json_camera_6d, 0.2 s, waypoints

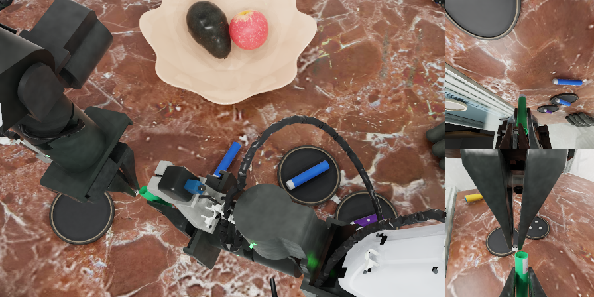R -77 63 646, -86 -24 46, 41 -86 31, 14. L -111 46 624, 41 51 75, 43 -84 34, 6. Camera 718, -1 -35 -94
{"right": {"position": [-0.077, 0.063, 0.646], "rotation": [-0.314, -0.457, -0.832, 0.412, -0.855, 0.314], "gripper": 0.014}, "left": {"position": [-0.111, 0.046, 0.624], "rotation": [-0.804, -0.190, 0.564, 0.433, -0.837, 0.335], "gripper": 0.006}}

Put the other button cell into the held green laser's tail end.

{"right": {"position": [-0.077, 0.063, 0.646], "rotation": [-0.314, -0.457, -0.832, 0.412, -0.855, 0.314], "gripper": 0.007}, "left": {"position": [-0.100, 0.041, 0.619], "rotation": [-0.791, -0.146, 0.594, 0.405, -0.853, 0.330], "gripper": 0.004}}
